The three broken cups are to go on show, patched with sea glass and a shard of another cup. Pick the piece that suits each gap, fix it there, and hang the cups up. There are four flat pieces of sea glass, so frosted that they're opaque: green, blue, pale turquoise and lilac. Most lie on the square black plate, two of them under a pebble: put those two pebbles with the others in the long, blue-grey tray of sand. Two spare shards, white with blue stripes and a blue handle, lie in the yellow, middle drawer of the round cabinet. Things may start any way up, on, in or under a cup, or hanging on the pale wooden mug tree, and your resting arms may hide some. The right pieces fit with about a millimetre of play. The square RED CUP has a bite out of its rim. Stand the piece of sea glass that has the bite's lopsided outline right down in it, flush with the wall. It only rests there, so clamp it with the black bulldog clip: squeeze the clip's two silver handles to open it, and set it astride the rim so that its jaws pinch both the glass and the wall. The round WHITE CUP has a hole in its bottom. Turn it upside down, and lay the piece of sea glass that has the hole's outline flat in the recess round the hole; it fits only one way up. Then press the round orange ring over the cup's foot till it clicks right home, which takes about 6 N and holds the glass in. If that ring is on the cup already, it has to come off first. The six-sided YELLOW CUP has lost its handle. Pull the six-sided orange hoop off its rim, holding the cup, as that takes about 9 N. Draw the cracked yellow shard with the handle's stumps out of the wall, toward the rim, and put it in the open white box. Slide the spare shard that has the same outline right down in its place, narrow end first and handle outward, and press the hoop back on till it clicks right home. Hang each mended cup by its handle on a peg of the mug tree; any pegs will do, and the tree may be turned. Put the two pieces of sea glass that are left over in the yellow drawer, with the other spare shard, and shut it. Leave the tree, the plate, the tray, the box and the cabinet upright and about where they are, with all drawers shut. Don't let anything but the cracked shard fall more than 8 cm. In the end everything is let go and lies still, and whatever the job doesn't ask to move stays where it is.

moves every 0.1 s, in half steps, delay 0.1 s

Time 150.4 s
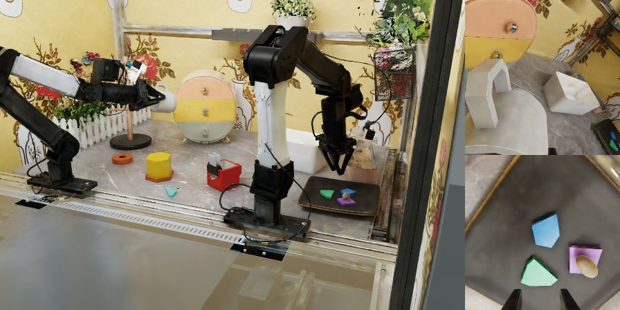C520 R569615523514599505542499409033 L447578587586519547548440437008

R473494451496438513500 L542464432466534469492
R477498458494436514500 L542458432467534468492
R487498465494436514500 L544456431469534466492
R494496472496436513500 L541458431469534466492
R503496480496436513500 L540464432469532466492
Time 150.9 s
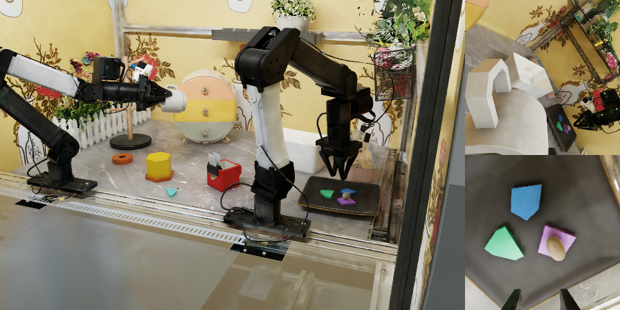C520 R568614513507600503568497427033 L454571574596509526523421444008

R514494489496436513500 L538470433467532468492
R524492496499436513500 L535474434466532469492
R528490500499436513500 L535472434466532469492
R516492504501452510500 L531468438469530469492
R501492507503468508500 L525468446473526470492
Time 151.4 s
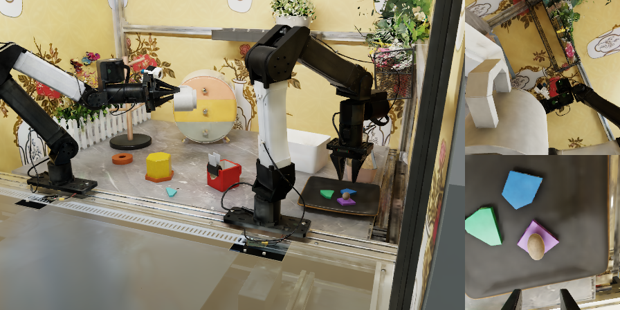C520 R574614510501600499588499453033 L462567562600494506497409459008

R492494506504480507500 L518470456477522475492
R493492507506488506500 L510478470486514480492
R493492507506492506500 L507482476489512483492
R493492510506494506500 L507490479490510487492
R494494508504496504500 L510496479490510490492
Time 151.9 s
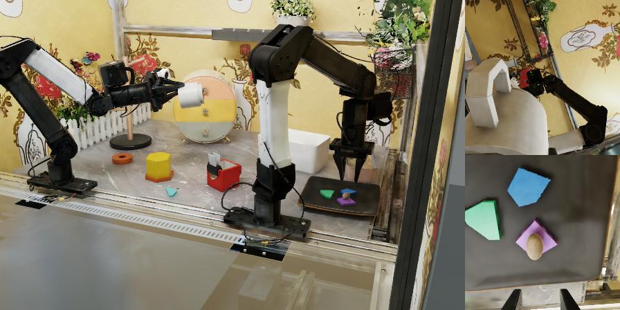C520 R574614510499600499592501460033 L465562556598482497482406470008

R496496507 L507500479489510492492
R496500504 L507500482490508493492
L507500482490508493492
L508502483490508493492
L506504492493504496492
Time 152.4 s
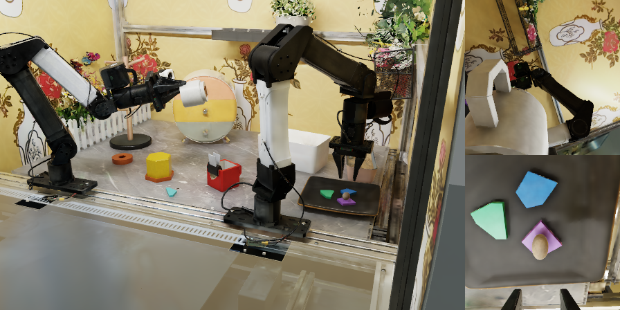C520 R573613511498600501592503461033 L467560551597476491475406476008

L503506497494502497492
L500506500
L500508500
L501514501
L501516501
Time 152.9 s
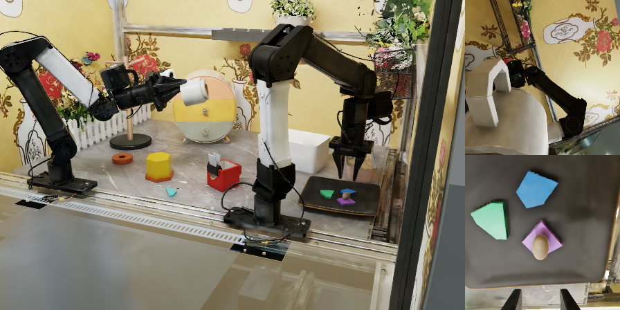C520 R573613511497600501592503461033 L467559551596473491472407478008

L501516501
L501510501
hold
hold
hold
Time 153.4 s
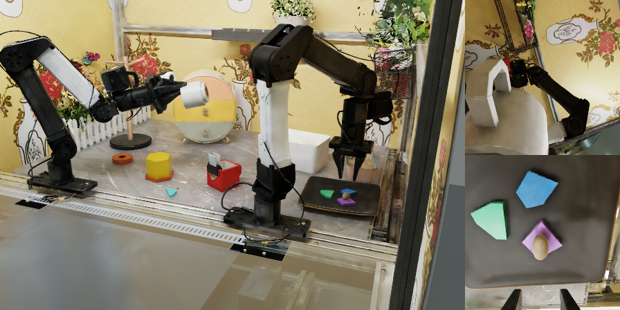C520 R573613511497600501592503461033 L467561551596475491473406479008

R506524508499502499500
R510548518
R509562517
R501568507
R500556500
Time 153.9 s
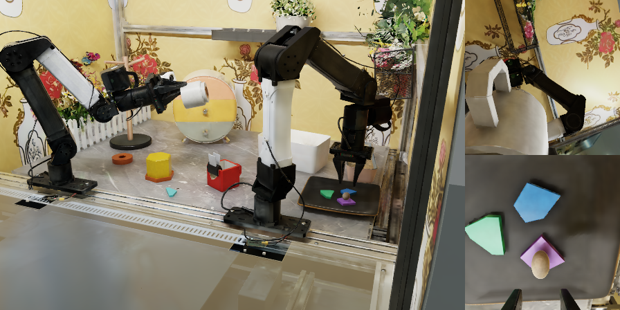C520 R574621513496600500592504460033 L467561551596475491473406479008

R503546500500504494500
R504538501
R503534500
R500524497
R497518497
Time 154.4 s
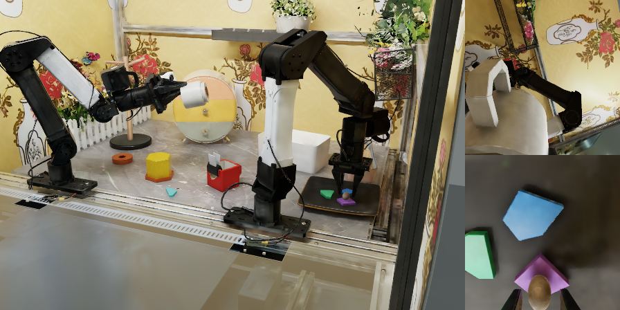C520 R575626513498600501591502459033 L467561551596475491473406479008

R496512496
R494512494
R490512493
R490512493
R492508494
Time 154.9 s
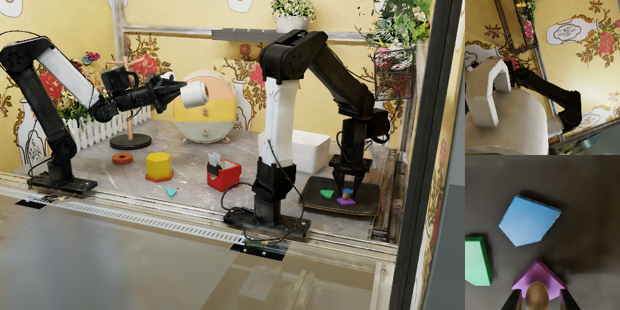C520 R574627513498600501591502459033 L467561551596475491473406479008

R497504497
R501502499500500500476
R499502499500500500476
R499500499500500500488
R499500499500500500495
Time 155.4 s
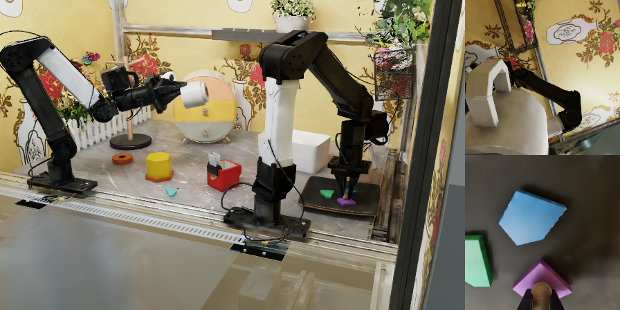C520 R574628513499600501591502459014 L467561551596475491473406479008

R499500499500500500495
R499500499499500501495
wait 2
R494474497
R489448494500498500490
R467422513501490493490
R453400535506482483490
R468414564508480480490
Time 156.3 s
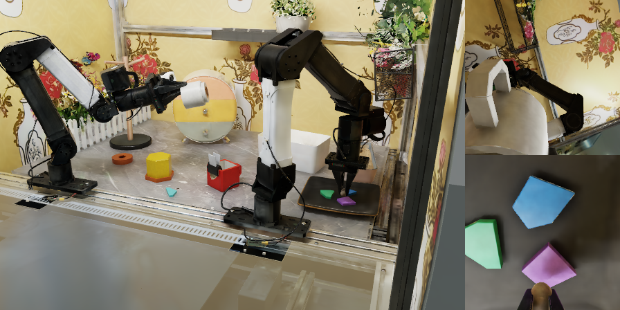C520 R570621515501600500593499464014 L467561551596475491473406479008

R492436574506484483490
R516458578504490487490
R530468581503494489490
R537472582503494489490
R543472585504494487490
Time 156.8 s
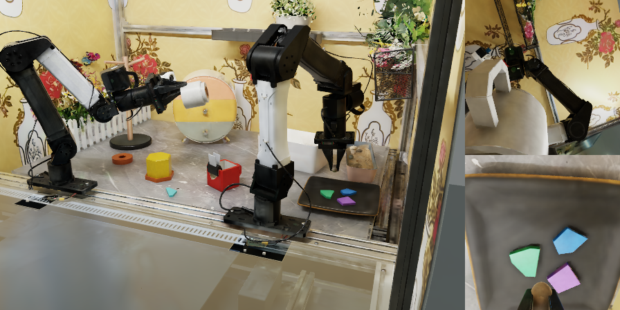C520 R570613532509600503597492476014 L467561551596475491473406479008

R547472583504494487490
R551472585504494487490
R552472586506494489490
R552474583506494489490
R551476582504494490490
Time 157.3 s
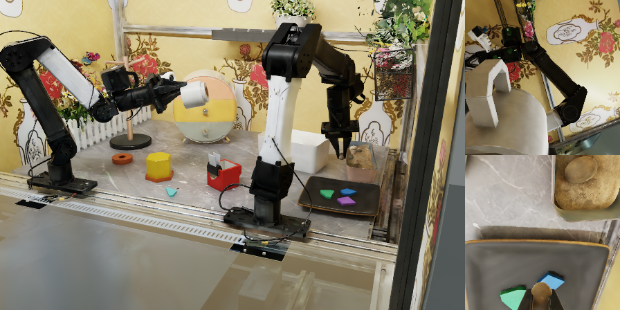C520 R579611547514599506597487480014 L467561551596475491473406479008

R551476579504494490490
R554480579503494492490
R554482576503494492490
R555484575501494493490
R552506566500494494490
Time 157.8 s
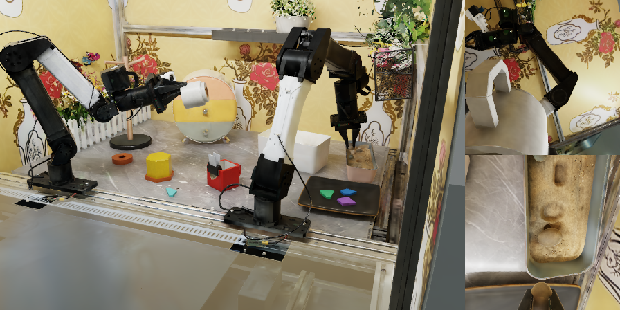C520 R589609563518598508597483482014 L467561551596475491473406479008

R548528559500494494490
R542540548499494496490
R533544535501494496490
R527536530506494494490
R524526524507496493490
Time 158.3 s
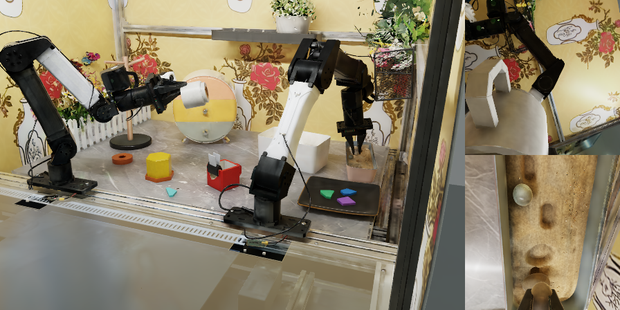C520 R595618570517598505597484484014 L467561551596475491473406479008

R521528518506496494490
R518532516504496496490
R514524511
R513518513
R514514511
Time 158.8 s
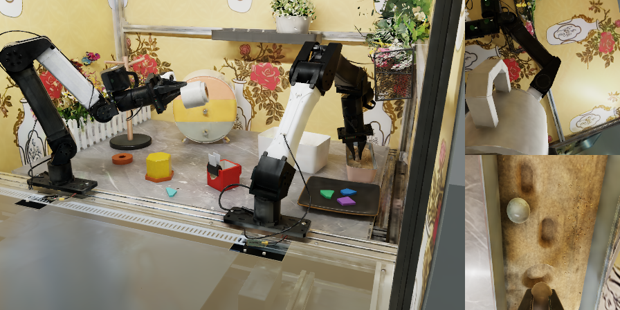C520 R596622571519598507597483485014 L467561551596475491473406479008

R514518511
R514522508
R514524508
R513520507
R511512506
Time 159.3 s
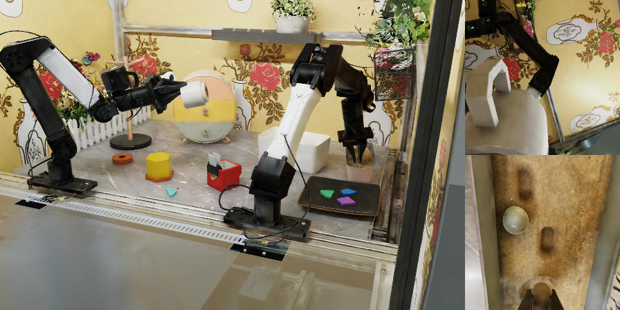C520 R597626572519598507597482485014 L467561551596475491473406479008

R511506506
R511504506501498499516
R511504506501498499516
R511504506501498499513
R511500506
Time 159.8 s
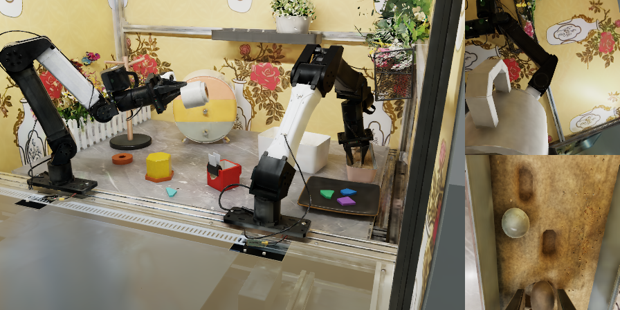C520 R597627572519598507597482486028 L467561551596475491473406479008

R511500506
R508498506
R506498506
R501494507
R500492506
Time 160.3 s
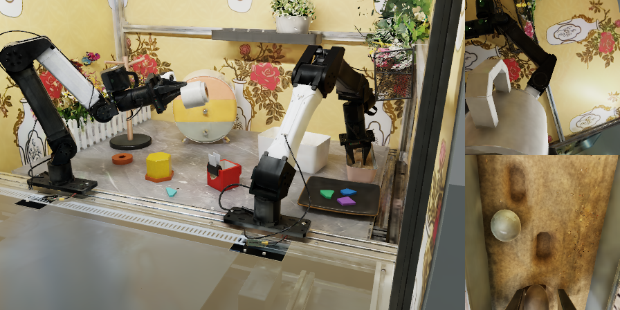C520 R598627572519598508597482486028 L467561551596475491473406479008

R500494506
R497496503
R497498500
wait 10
R489472494
R482444490501502501500
R458408477508506508500
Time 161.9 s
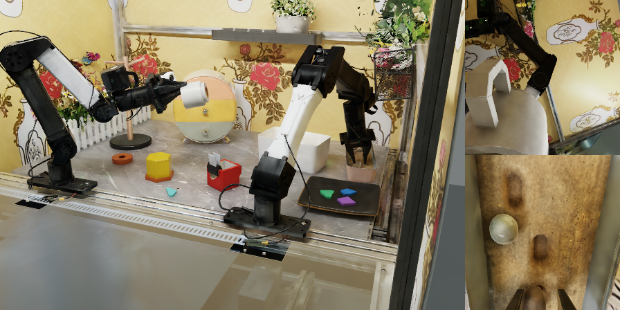C520 R598627572519598507597482486028 L467561551596475491473406479008

R439374470520510514500
R412366472530514524540
R391386470533518532540
R385424476525518540539
R388452482521518541519
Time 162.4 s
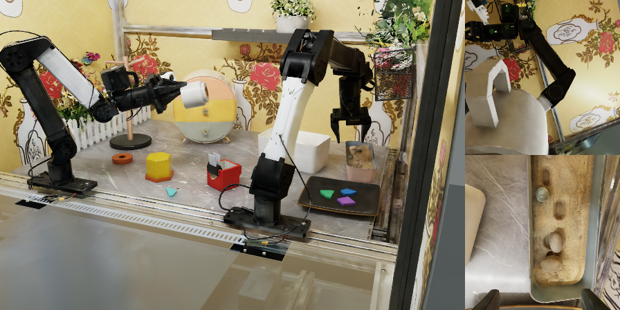C520 R585604566509597520597495478077 L467561551596475491473406479008

R400462490518516541510
R398458492517516540500
R401450492518516538500
R402448490517516537500
R400448487516514538500
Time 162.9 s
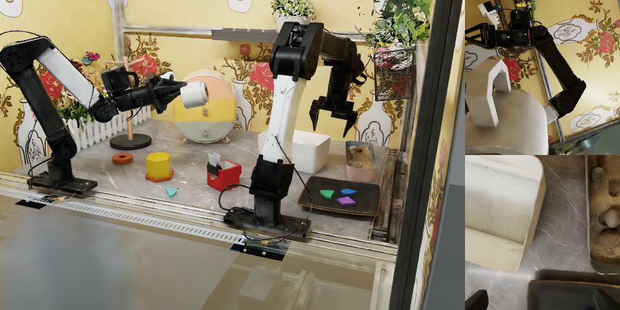C520 R568597565491595529594518471086 L467561551596475491473406479008

R400448487514514540500
R401452486513514541500
R401452483510512541500
R400450482509512542500
R401452480507512544500
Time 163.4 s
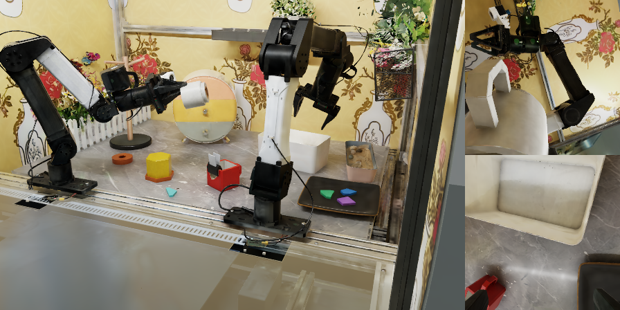C520 R552589563474589537586539467086 L467561551596475491473406479008

R400452476504510544500
R401452475503510545500
R404452475501510544500
R402452473500510545500
R402452470500508545500
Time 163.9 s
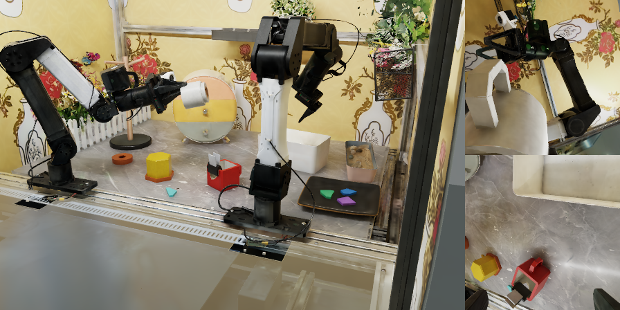C520 R536580560457580541573558464086 L467561551596475491473406479008

R408454470499508544500
R409454469497506545500
R408452468494506548500
R415456469494504545500
R412454466492504545500
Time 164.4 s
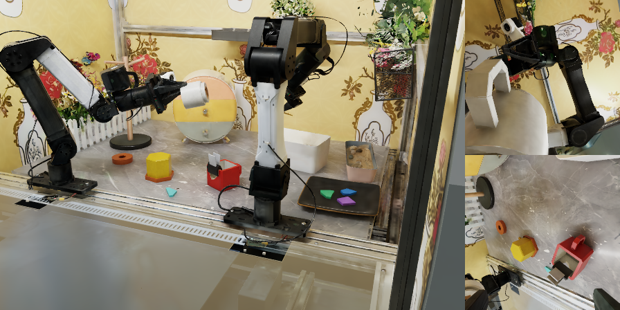C520 R520573555441569541557572461086 L467561551596475491473406479008

R411452465489504548500
R422458468490502544500
R421456466487502547500
R418456466486500548500
R429462469487500541500
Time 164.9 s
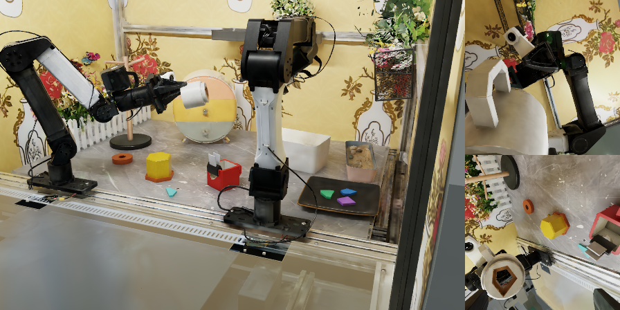C520 R506566550426556537539581456086 L467561551596475491473406479008

R429464477486500542500
R432468486486500540500
R431472490486498540500
R453474496493500530500
R463480503497500523500
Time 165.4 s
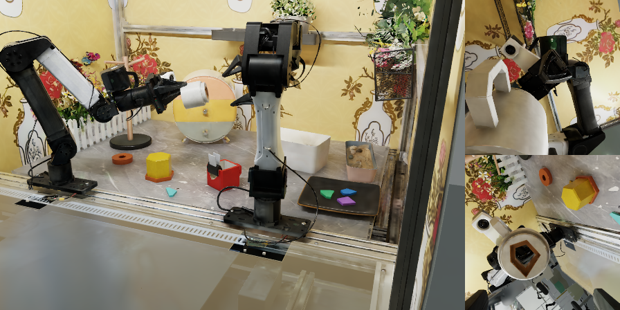C520 R494563546416544531524582448086 L467561551596475491473406479008

R467486507500500517500
R465490507500500514500
R470490507501500513500
R475488509503500511500
R477490509503500511500
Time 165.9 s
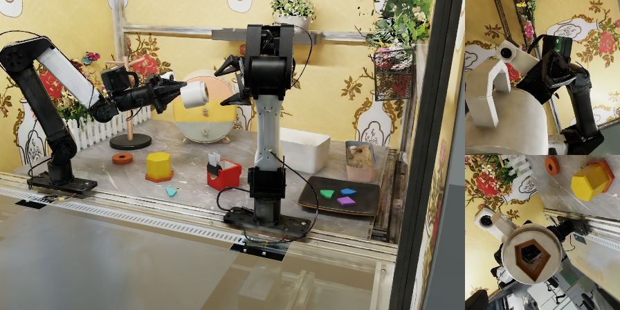C520 R488563547413540530519582445086 L467561551596475491473406479008

R479492507503500511500
R479492504504500510500
R482488504506500508500
R487486501507498507500
R492488500506498506500
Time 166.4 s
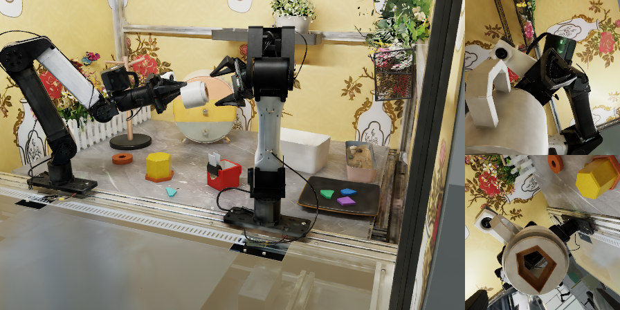C520 R485563549412538530516581444086 L467561551596475491473406479008

R494490497506498506500
R494490497506498506500
R494492497506498506500
R496492496504498504500
R496494496
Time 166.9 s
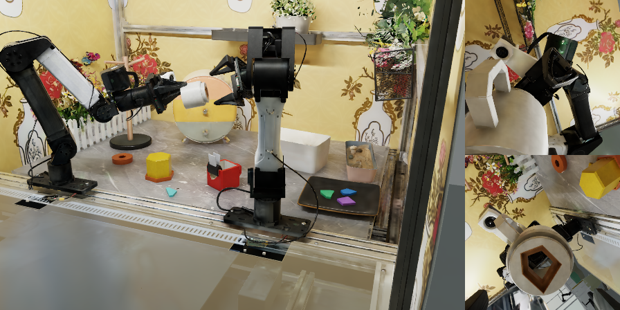C520 R485562549412536530515582445086 L467561551596475491473406479008

R497496497
hold
hold
hold
hold
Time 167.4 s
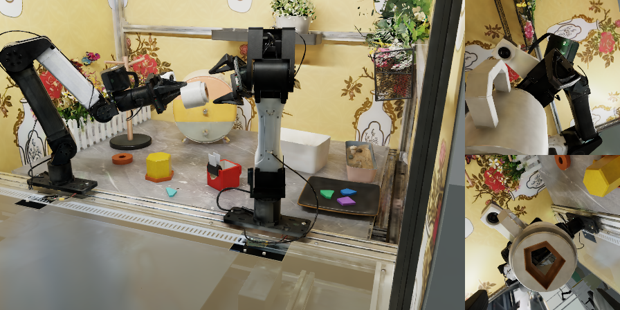C520 R484562549411535530515583446086 L467561551596475491473406479008

R492508506
R482514510496500501500
R473518516
R473518521496502501500
R472516525
R475514528500508500500
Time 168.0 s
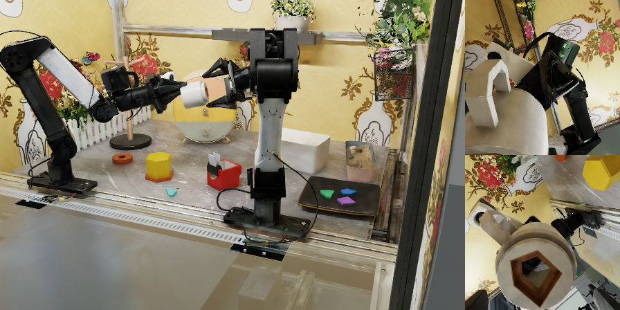C520 R479565549409533526514581444086 L467561551596475491473406479008

R476514530501508499500
R489508525503510497500
R490502524504508496500
R492504523504508496500
R489506520504506496500
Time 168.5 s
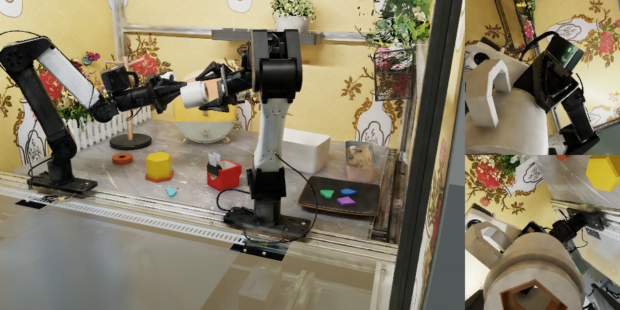C520 R474566551409533526513581443086 L467561551596475491474406479008

R492510520503508494500
R492510520501508496500
R490510521501508496500
R493510521501506496500
R497508520503506497500
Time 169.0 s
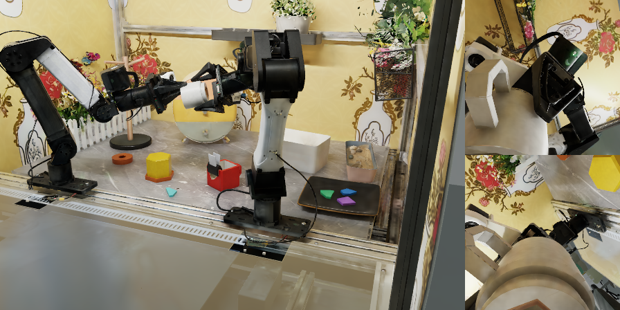C520 R471567551409533526513581444086 L467561551596475491474406479008

R503508520501508496500
R504510518501506496500
R504508516501506496500
R504508516501506496500
R504508513501504496500
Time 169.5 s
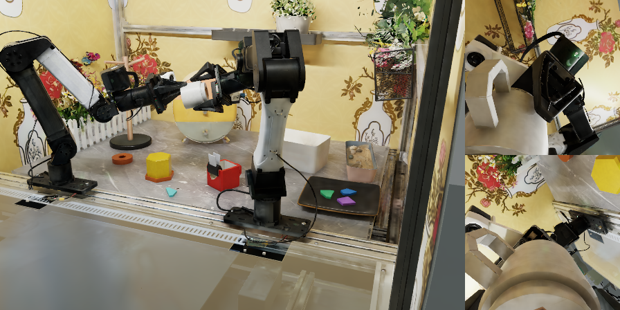C520 R471567552410533528513582444086 L467561551596475491474406479008

R503506508500504497473
R503504506500502497473
R501500501501500499486
R501500501501500499491
R501500501501500499490
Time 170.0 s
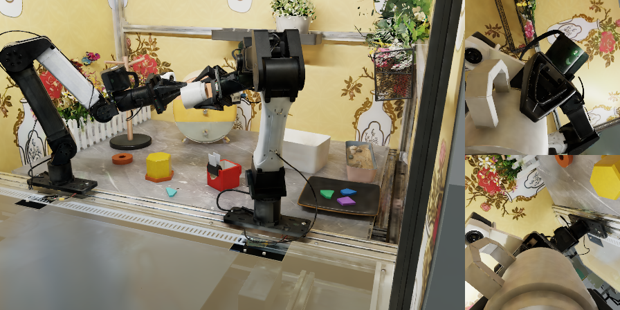C520 R471568553411534529513582444070 L467561551596475491474406478008

R501500501501500499490
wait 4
L500500500500500500514
L500500500500500500514
L500500500500500500511
R497492497
R497490497
R499490499
R499492499 L483506503
R499490499 L465510504
R499492499 L448516504
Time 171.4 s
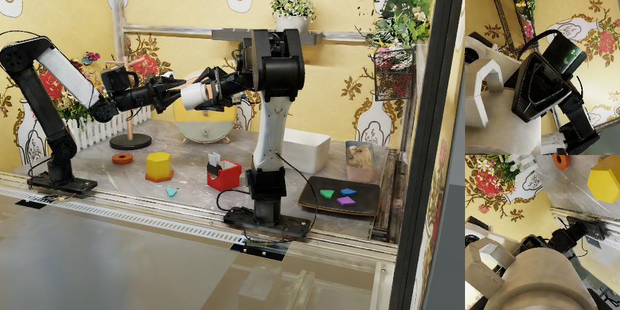C520 R472569554411535529514581444070 L466560551596474491473406478021

R499494499 L438520506
R500506503508488497490 L445536516490496516540
R500516506518476493490 L452550523480490531540
R499526510527466490490 L459570530472486545540
R501536507530460487490 L465598538463482557523
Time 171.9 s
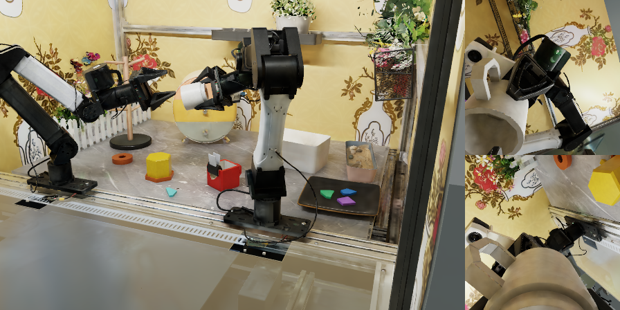C520 R471570556410537525521584450070 L453557554596474498474407475069

R501536501534456486490 L472622545456480567514
R500534497535454487490 L470626547453480569500
R500534494537452489490 L469618545455480568500
R501536493534452489490 L462606541456480564500
R501536493533452490490 L458604534458482562500
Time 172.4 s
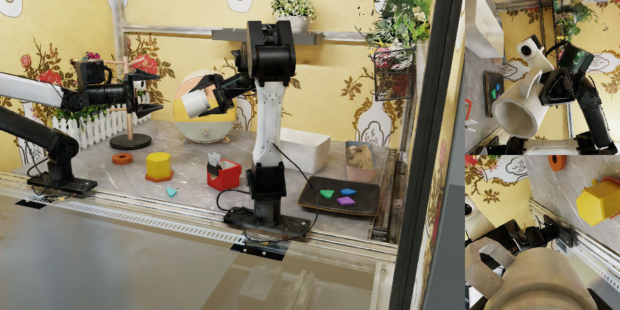C520 R471577559411544510540588476070 L447569563599504516505400493083

R503536492533452490490 L453600530459482561500
R504538490531454489490 L451596527462482558500
R504540490530454487490 L449594526462482558500
R504542490530456484490 L446594526460482557500
R504544490528454486490 L445590527462480555500
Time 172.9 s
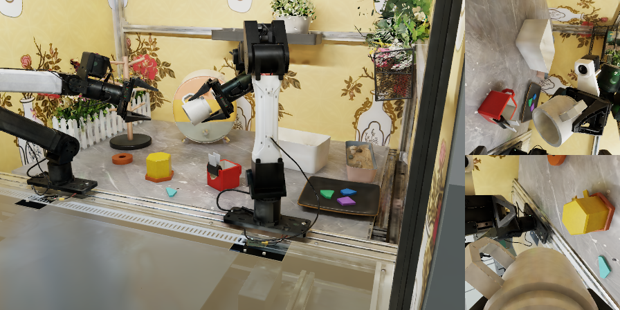C520 R472583562414550497550586508070 L439581572589537525534407515083

R504546490527454484490 L441586526463480554500
R503546489525454483490 L441582523466480554500
R503548489525454483490 L438578523466478554500
R506546489525454483490 L436576521468478552500
R506546492523456483490 L435572523468476552500
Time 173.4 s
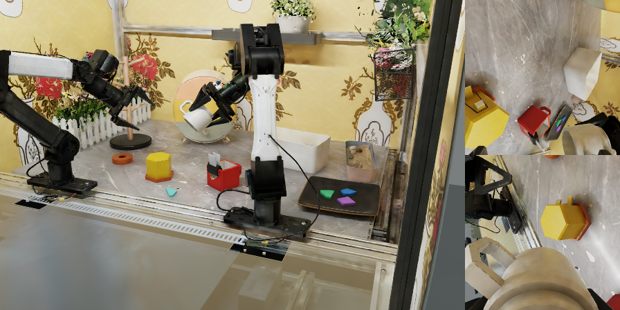C520 R472590565422562488552574544070 L430594581568568527557428539083

R507548490523456483490 L434570521466476551500
R506548489521456482490 L432568520466476551500
R506548489521456482490 L429568520465476552500
R506546492521456482490 L429564517466476554500
R507548493521456482490 L429562517466476554500
